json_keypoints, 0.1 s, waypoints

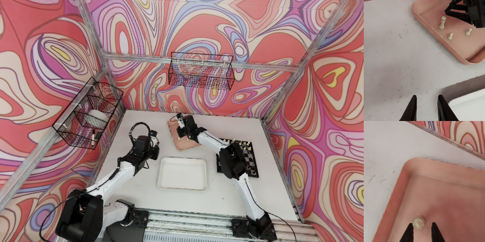R 531 94 74, 61 47 -64, 61 -79 -1, 20. L 336 218 134, 73 -19 -66, -25 -97 0, 22. Camera -93 53 882, 65 3 -76, 7 -100 3
{"right": {"points": [458.2, 37.5, 150.5, 519.2, 109.9, 74.0, 543.5, 78.2, 73.8]}, "left": {"points": [248.7, 240.9, 212.8, 330.7, 197.7, 133.7, 341.2, 238.7, 133.6]}}

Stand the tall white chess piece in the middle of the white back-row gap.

{"right": {"points": [462.0, 47.6, 141.8, 522.5, 120.2, 64.8, 548.7, 85.2, 64.7]}, "left": {"points": [249.3, 241.1, 213.0, 331.0, 197.0, 134.1, 341.8, 237.6, 133.8]}}
